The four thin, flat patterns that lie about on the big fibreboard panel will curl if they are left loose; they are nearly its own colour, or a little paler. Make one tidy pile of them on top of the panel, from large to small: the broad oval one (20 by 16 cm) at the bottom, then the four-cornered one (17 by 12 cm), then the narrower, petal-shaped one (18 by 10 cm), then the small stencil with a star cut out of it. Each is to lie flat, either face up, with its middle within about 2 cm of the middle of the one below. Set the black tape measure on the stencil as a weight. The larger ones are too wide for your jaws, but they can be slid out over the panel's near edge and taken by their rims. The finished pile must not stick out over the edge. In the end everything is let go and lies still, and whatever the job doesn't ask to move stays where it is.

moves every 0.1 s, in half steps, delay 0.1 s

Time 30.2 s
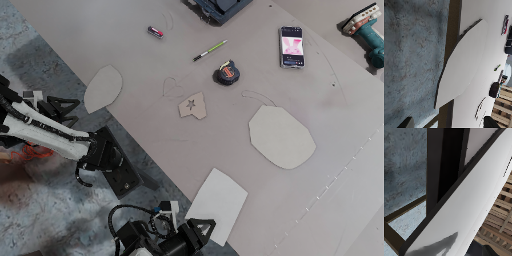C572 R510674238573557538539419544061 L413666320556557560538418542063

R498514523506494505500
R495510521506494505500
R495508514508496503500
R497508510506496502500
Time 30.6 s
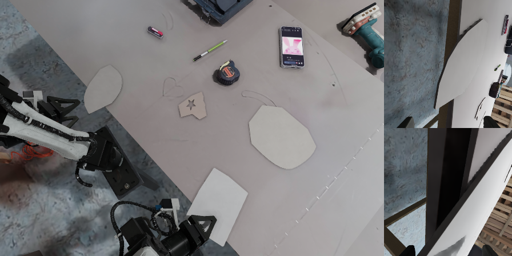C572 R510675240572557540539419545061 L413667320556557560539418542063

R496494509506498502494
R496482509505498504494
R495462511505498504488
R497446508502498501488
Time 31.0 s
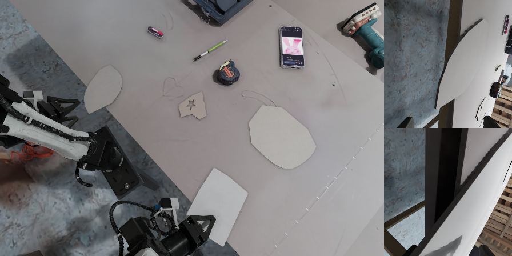C572 R509673241571557542540419543052 L413667320556557560539418542063

R505432511500498497488
R508422516498500496488
R520418524496500495488
R528416530495498494488
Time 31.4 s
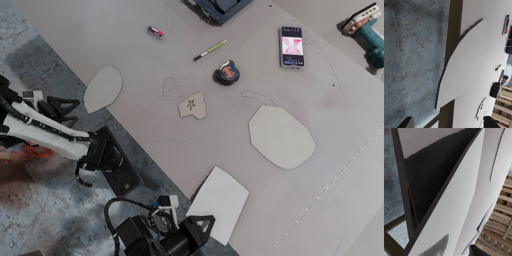C572 R510662243570558542543419540033 L413667320556557560539418542063

R527432527493496493488
R520448527493494493488
R509470521495494494490
R503482517496494495495
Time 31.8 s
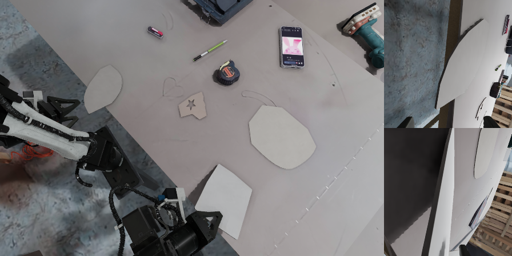C572 R515654245571558541541419542016 L413667320556557560539418542063

R497486515500496497491
R497488515503498500492
R495488516504498501494
R495488516
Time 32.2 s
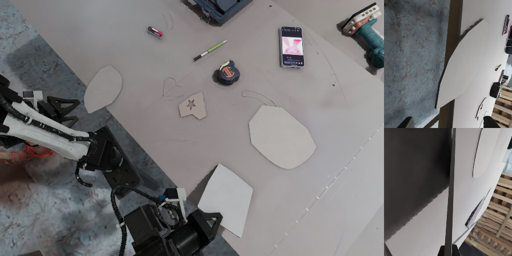C572 R515654246571557541539419545004 L413667320556557560539418542063

R492492514
R493498510
R494500508
R496492509
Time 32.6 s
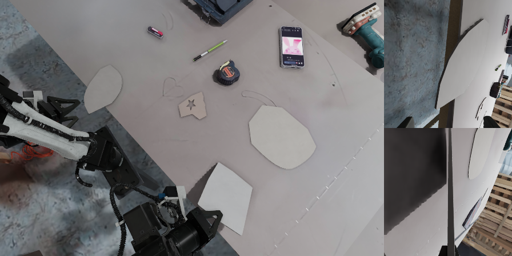C572 R515652247572556542538419545003 L413667320556557560539418542063

R497482510503502502500
R506460536503512502500
R516442556500520503500
R536442587497530500500
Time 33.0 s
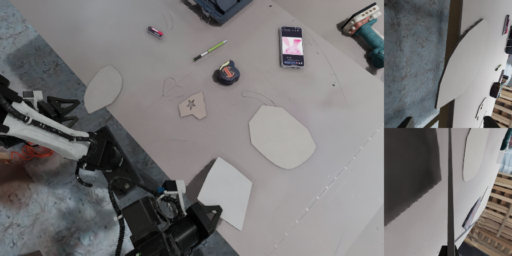C572 R515645253572556541543418537003 L413667320556557560539418542063

R548456601490534497500
R565478608485536497500
R575490608485536497500
R591506603484538498500
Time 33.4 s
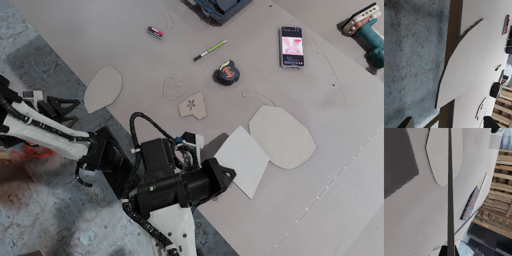C572 R525637274579556525550417525003 L413667320556557560539418542063

R603518597486538499500
R614538585484538501500
R618552573484538501500
R597562553484530501500
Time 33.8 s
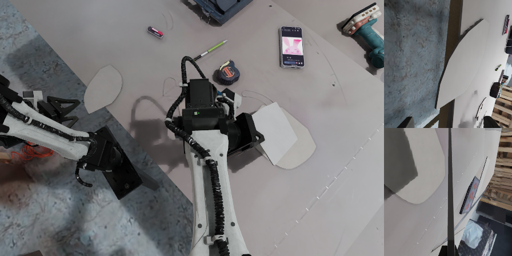C572 R545638292583556506555417513003 L413667320556557560539418542063

R576568538486524502500
R539564514486516502500
R518556506489510502500
R500544497490506503500
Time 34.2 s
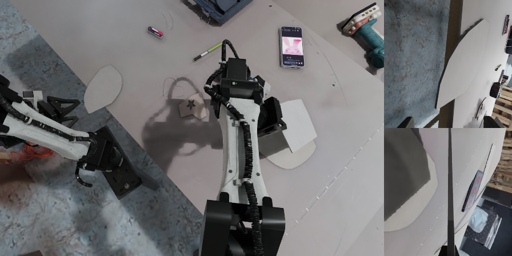C572 R557644298583556494556418510003 L413667320556557560539418542063

R496536495493504503500
R495530496494502501500
R494532495493502503500
R492530497493502503500
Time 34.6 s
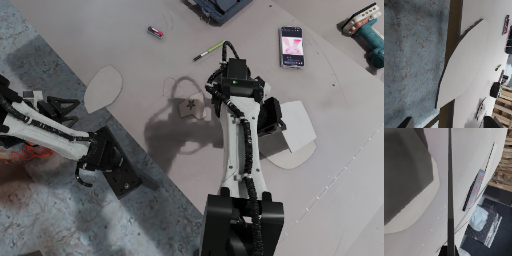C572 R557645298583556494556418510003 L413667320556557560539418542063

R494530495493502503500
R495528496
R496520495
R497510498
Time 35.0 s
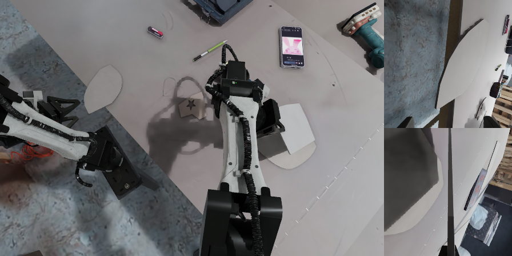C572 R557648297582556492557419512003 L413667320556557560539418542063

R497504498
hold
hold
hold
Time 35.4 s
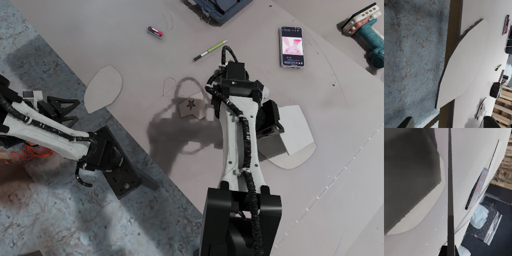C572 R556648297582557491557419511003 L413667320556557560539418542063

R493512503 L507506500
R488520503 L516512502498500499500
R488528503 L529524508
R488532503 L542532513
R492524501 L547538527
R494518501 L542538538
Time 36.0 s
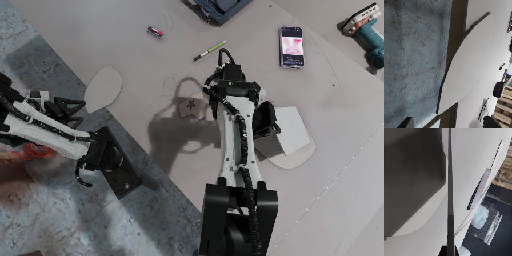C572 R555651297582557491558419512003 L418671321557559557540419543063

R496514502503500500526 L533534543504492498500
R496514502503498500526 L524528542506490499500
R496514502501498498516 L513520537506488499500
R496512502 L511514530507488497500
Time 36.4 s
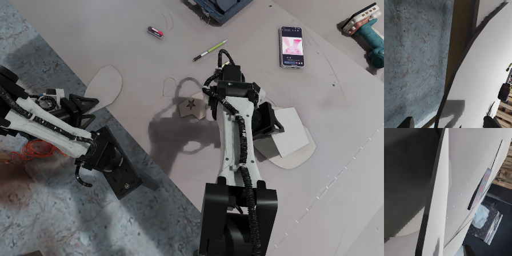C572 R555652297582557490558419512028 L423676326557560556541420544063

R492516504 L506506522507490497500
R489524502 L504500515508492496500
R480544498 L505498511508494496500
R474560496 L507496510506494495500
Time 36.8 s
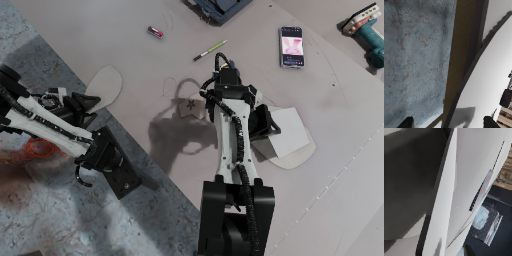C572 R553655297582557491557419512028 L423677327555561557541420545063

R471572496 L509484509506496495494
R474576496 L508472506506496495494
R472554497 L509454504506496495488
R469534495506502499500 L512440501503498492488
